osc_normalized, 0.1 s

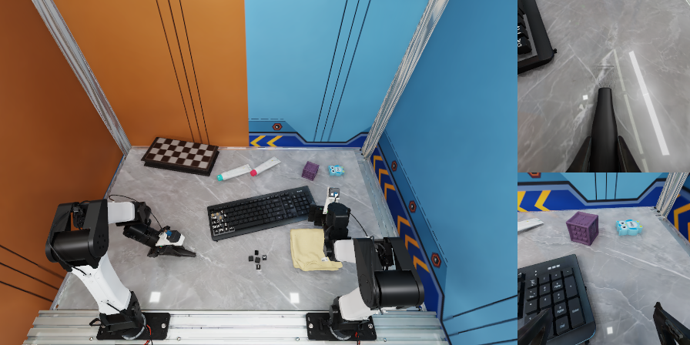R 380 -314 80, 89 -12 -44, -13 -99 1, 96. L 228 218 18, -15 -72 -68, -98 20 0, 24. Camera -124 -59 885, 64 0 -77, 0 -100 0

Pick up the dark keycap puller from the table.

[0.000, 0.000, 0.000, 0.000, 0.000, 0.000, -1.00, 0.021, 0.002, 0.053, 0.005, -0.060, 0.001, 1.00]
